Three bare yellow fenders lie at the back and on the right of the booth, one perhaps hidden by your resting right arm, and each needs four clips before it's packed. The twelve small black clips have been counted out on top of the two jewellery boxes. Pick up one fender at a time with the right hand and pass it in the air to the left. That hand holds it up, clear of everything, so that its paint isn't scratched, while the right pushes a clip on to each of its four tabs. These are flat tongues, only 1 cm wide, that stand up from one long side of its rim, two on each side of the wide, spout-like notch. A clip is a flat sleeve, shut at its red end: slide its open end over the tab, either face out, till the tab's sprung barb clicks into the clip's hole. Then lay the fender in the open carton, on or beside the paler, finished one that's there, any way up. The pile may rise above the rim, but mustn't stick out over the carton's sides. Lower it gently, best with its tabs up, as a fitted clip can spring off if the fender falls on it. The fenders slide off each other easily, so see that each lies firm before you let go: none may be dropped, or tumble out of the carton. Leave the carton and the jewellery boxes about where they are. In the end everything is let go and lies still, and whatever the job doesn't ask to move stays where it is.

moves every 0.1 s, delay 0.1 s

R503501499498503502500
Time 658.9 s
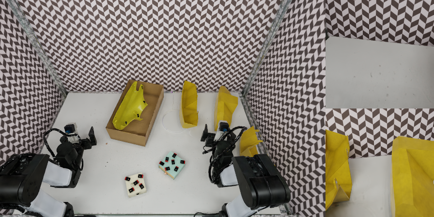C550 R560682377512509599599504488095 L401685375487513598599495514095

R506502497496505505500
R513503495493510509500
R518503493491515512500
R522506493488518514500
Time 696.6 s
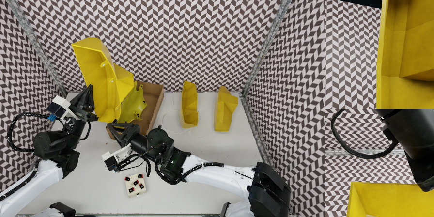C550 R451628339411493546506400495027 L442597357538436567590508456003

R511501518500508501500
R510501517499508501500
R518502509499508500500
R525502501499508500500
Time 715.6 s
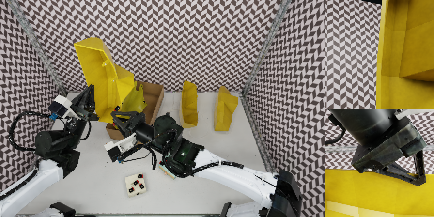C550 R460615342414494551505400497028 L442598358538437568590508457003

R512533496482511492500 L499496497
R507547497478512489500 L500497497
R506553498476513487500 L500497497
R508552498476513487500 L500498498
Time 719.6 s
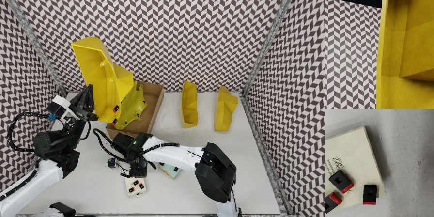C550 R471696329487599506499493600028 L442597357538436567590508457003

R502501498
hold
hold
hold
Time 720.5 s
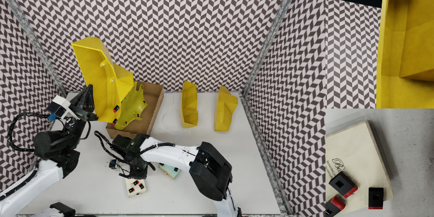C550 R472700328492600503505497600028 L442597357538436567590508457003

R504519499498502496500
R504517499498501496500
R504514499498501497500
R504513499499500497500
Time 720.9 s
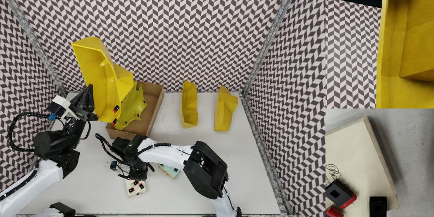C550 R473705328496600501506499600028 L442597357538436567590508457003

R504512499499500497500
R504512499499500497500
R504512499499500497500
R504509499
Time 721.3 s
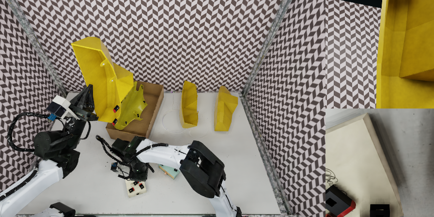C550 R473707328498600500506501600028 L442597357538436567590508457003

R503506499
R503504500
R503504500
R503504500
R503504500
R503504500
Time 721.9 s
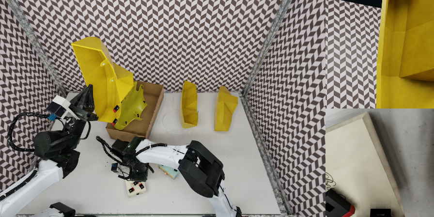C550 R473708328499600499506501600028 L442597357538436567590508457003

R503504499
R502503500
R502502500
R502502500
R502502500
R502502500500500499472
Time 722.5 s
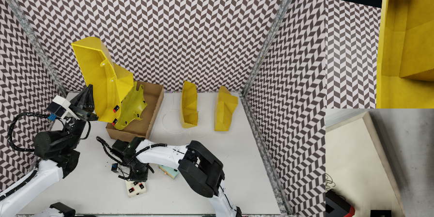C550 R474708328499600499506501600028 L442597357538436567590508457003

R502502500500500499472
R502502500500500499488
R502502500500500499488
R502502500500500499488
R500496501501500501490
R497489502502500503490
R495478503504500506490
R494467504505500509490
R494456503503503512490
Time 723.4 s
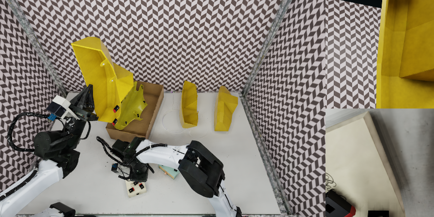C550 R474708327498600499506501600013 L442597357538436567590508457003

R494447503501506514490
R495447501496511517490
R496451498492514519490
R495453495490516522490
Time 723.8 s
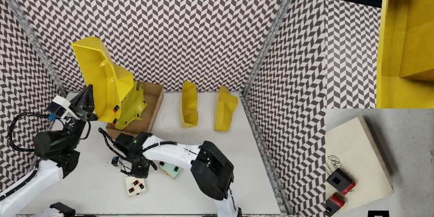C550 R474697329486599500515503599013 L442597357538436567590508457003

R496455493488517523490
R493456492488517524490
R490455493488517525490
R489454494488517526490
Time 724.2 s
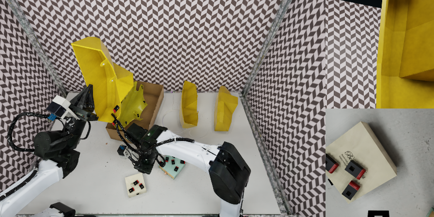C550 R476689328469595493532517593013 L442597357538436567590508457003

R488452495488517526490
R488449496489517526490
R487446497489517527490
R487444498490516527490
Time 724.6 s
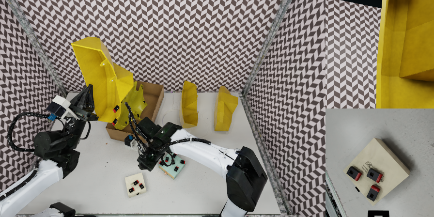C550 R476680327450586490544535583013 L442597357538436567590508457003

R487442499490516527490
R486441500490516527490
R486440500490516527490
R486438501491516527490
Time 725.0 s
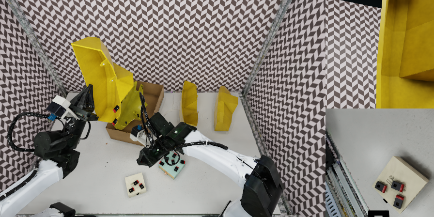C550 R474669327433574493551553568013 L442597357538436567590508457003

R487436502491516528490
R487433503492516528490
R488431504492517528490
R487429503493516528490
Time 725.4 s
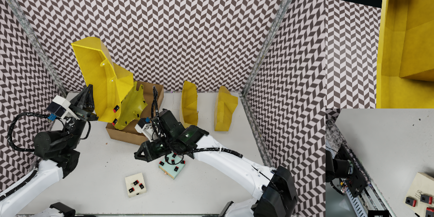C550 R472657328419559500550569552013 L442597357538436567590508457003

R487427503493516528490
R487425503493516528490
R488423504494517528490
R489421504494518528490
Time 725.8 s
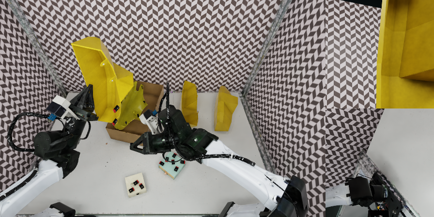C550 R468643330410542510543583535013 L442597357538436567590508457003

R490418505495519528490
R491413506495519529490
R495425505498514524490
R496416506499515525490
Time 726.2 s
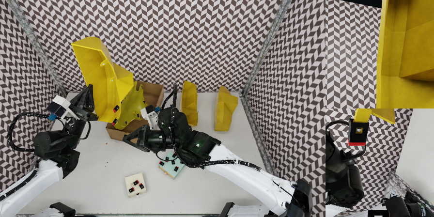C550 R464631331407529521533593519013 L442597357538436567590508457003

R496408505499516527490
R497418502501513523490
R496414504500514525490
R495415507497516525490
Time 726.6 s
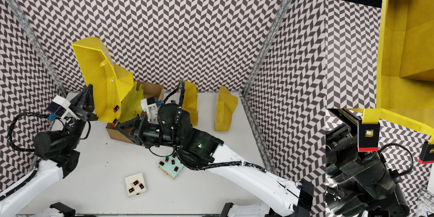C550 R462614332407515532520597512013 L442597357538436567590508457003

R492407507496518527490
R499421504498514523490
R502429514499513521490
R501437524499513519490
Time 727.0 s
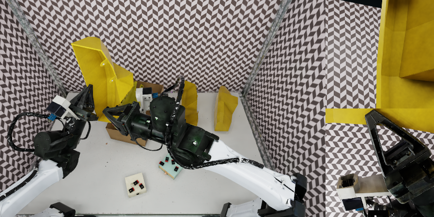C550 R457598333410503543505600505013 L442597357538436567590508457003

R500447519500509515490
R505459510501506512490
R511467502503504510490
R512466498504503509490
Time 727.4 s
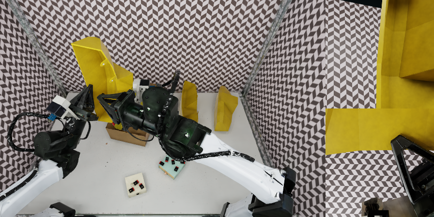C550 R453593339413500549500600501013 L442597357538436567590508457003

R512466497504502509490
R512466497505502509490
R510470496504501508490
R508478497504501506490
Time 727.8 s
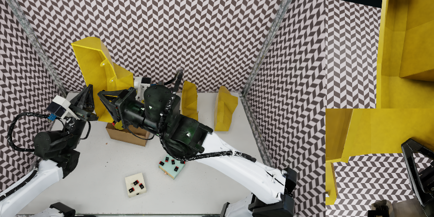C550 R454589339414496550496600502013 L442597357538436567590508457003

R507485497503500504490
R505490497502500503490
R503494497
R501498499
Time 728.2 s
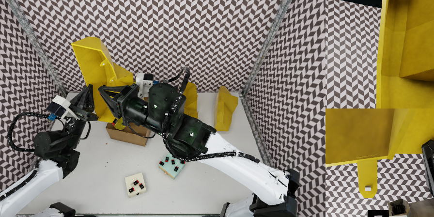C550 R456584338414490551492600505013 L442597357538436567590508457003

hold
R499503500
R499503500
R499503500
R499503500
R499503500
R499503500
R499503500
R499503500
R499503500
R499503500
R499503500
R499503500
R501503504500501499490
R503503507500502499490
R505503511500503499490
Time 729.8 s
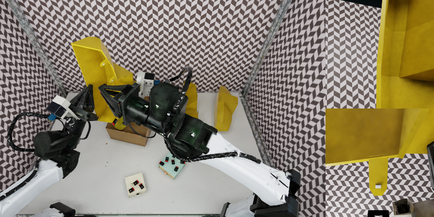C550 R457584339415490551491599505014 L442597357538436567590508457003

R507503514500504499490
R510503518500505499490
R512503519499506499490
R511503518499505499490
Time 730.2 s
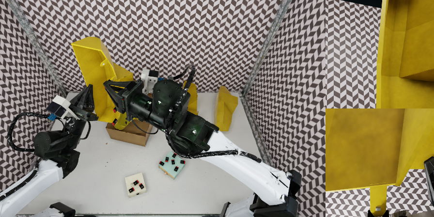C550 R460584344417490555492600505014 L442597357538436567590508457003

R507502512500504499490
R504501506
R503500504500502500490 L500498499
R502500503 L499498499
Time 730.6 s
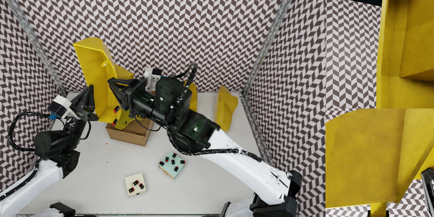C550 R461585346418491556493600505014 L443598357539437567590508456003

R501500503 L500498499
R501500502500501500490 L500498499
R501500502 L500498499
R499500499 L500498499
R497500497500499500490 L500498499
R496500495 L500498499
R495500493500498500490 L500498499
R494500491 L500499499
R494501491
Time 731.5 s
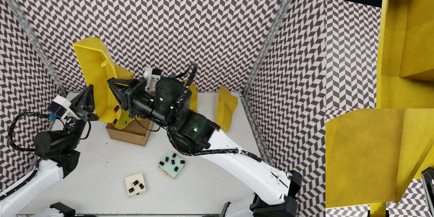C550 R460584345418490556492600505014 L442597357538436567590508457003

R495502493
R496502495
R496503496 L500502501
R496503496 L500502501
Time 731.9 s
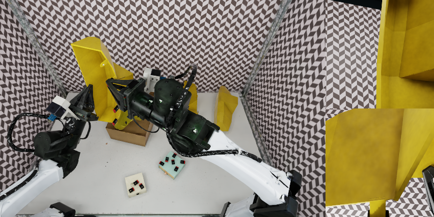C550 R460584344418490557492599506014 L442597357538435566590508457003

R496503496 L500502501
R496503496 L500502502
R496503496500497499490 L500502502
R496503496500497499490 L500502501
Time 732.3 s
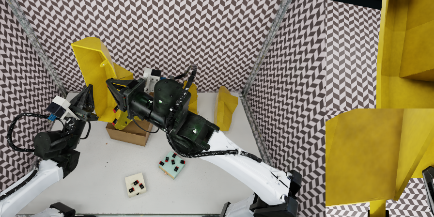C550 R460584344419490557492599506014 L442597357538435566590508456003

R497503496500497499490 L500502501
R497503496500497499490 L500502501
R497503497500497499490 L500502501
R497503497 L500502501
R497503497 L500502502
R497503498 L500502502
R497503498 L501503502
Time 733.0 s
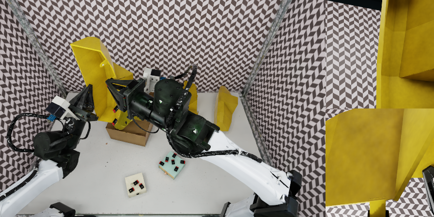C550 R460584344418490556491599506014 L442596356538435566590509456003

R497504498 L501503502
R498504499 L501503503
R498504499 L500503503
R498504499499499499515 L500503503
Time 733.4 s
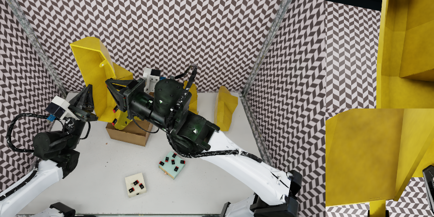C550 R460583344418489556491599506014 L442596356538435566590508456003

R498504499499499499515 L501503503
R498504500499500499513 L501503503
R505496509500505501500
R509491513501508503500 L499496496
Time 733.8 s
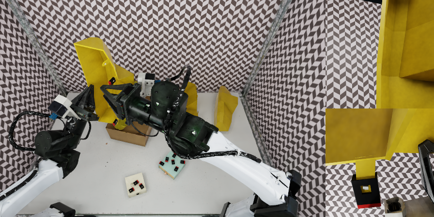C550 R457587340413494549495600504027 L443598358538438569590508457003

R509490513501508503500 L499495495503501499497
R517491506502507503500 L499494495503501499497
R527493500502507503500 L499495495503501499497
R529507498505502497500 L500495495
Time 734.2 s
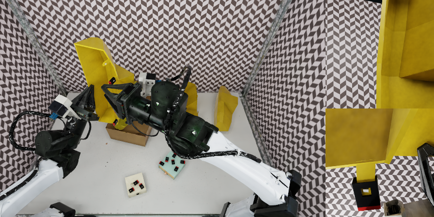C550 R458588341414495552496600503027 L442598358538438568590508457003

R529518498507497491500 L500496496
R523527500509492485500 L500498498
R514537497509488481500
R509545493508485478500
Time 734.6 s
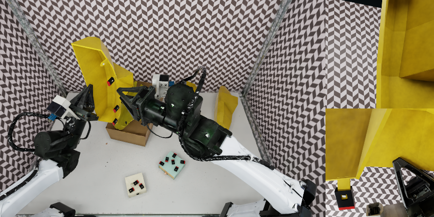C550 R467595343414501550507599510027 L442597357538436567590508457003

R508548491508483477500
R509546490508483477500
R511545490509482477500
R511546489509482477500
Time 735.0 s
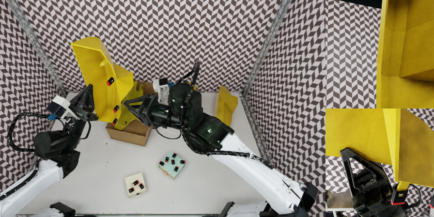C550 R470609343410519539527595518027 L442597357538436567590508456003

R511549491508482477500
R510552492507483476500
R509555494507483475500
R509555495507483475500
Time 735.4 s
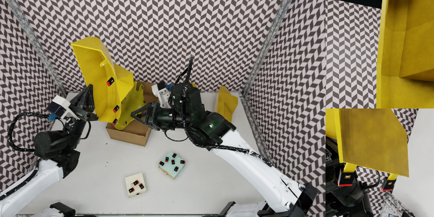C550 R474623343411537528545584530027 L442597357538436567590508456003

R511552495507483476500
R513547496508483477500
R513543496508484478500
R513540496509484479500
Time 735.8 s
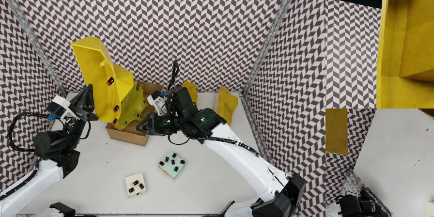C550 R477640343420557518559570542027 L442597357538436567590508456003

R513541497509484478500
R514543499509485477500
R515544500509485477500
R516545500509485477500
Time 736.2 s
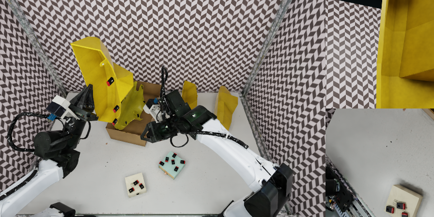C550 R480654343431572510564553555027 L442597357538436567590508456003

R517545501509486476500
R517547501509486476500
R517550500508486475500
R518552499507486474500
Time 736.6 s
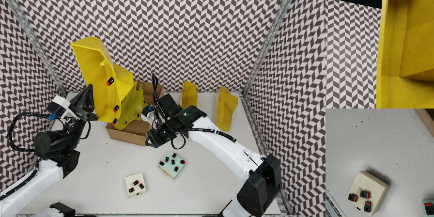C550 R484666344446584510565534568027 L442597357538436567590508456003

R519551499507486474500
R516537499505490480500
R516533499505491482500
R515529499504492483500
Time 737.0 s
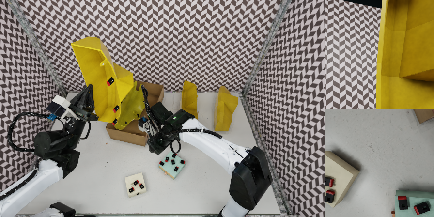C550 R487678345463592510561517577027 L442597357538436567590508456003

R514530498504492483500
R511526498502494486500
R511523498502495488500
R510519499502496490500
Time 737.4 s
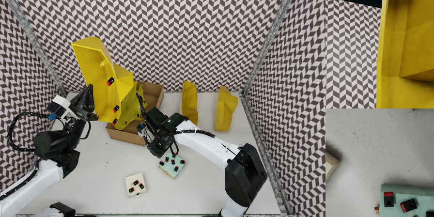C550 R490684345473596511557506582027 L442597357538436567590508456003

R509518499502496491500
R508517498501496491500
R507516498501497491500
R507516498500497492500
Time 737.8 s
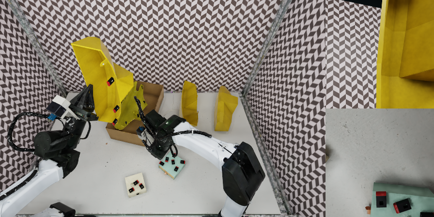C550 R491687345478597513554501584027 L442597357538436567590508456003

R507516497500497492500
R508514497500498493500
R507511496499498494500
R506509496499499495500
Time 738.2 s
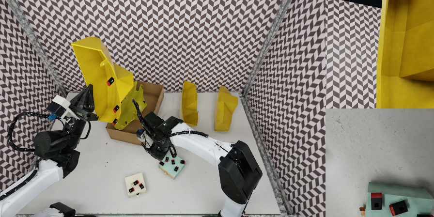C550 R492690346482597513553498585027 L442597357538436567590508456003

R505508496499499496500
R505507496499500496500
R505507496498500496500
R505507495498500496500
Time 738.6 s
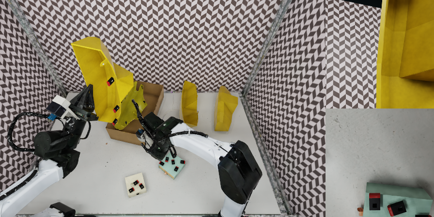C550 R492690346482597514552497585027 L442597357538436567590508456003

R505506495498500496500
R504504495498500497500
R503502497
R503501498
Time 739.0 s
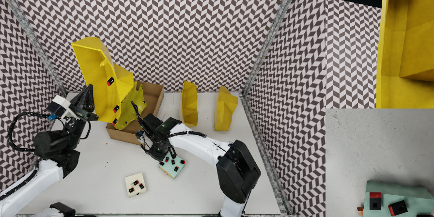C550 R492691345484598513552497586027 L442597357538436567590508456003

R502501499
hold
hold
hold
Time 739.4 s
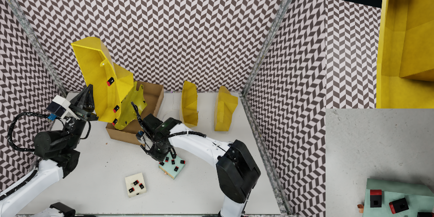C550 R493692345485598513552497586027 L442597357538436567590508456003

R502512500498500498500
R504524500495501495500
R503523500495501495500
R503523500495501495500
R502518500497500497500
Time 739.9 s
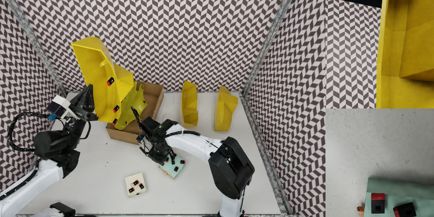C550 R494699344491599507551499586028 L442597357538436567590508456003

R501517500497500497500
R501516500497500497500
R500514501497500498500
R500510502498501498500
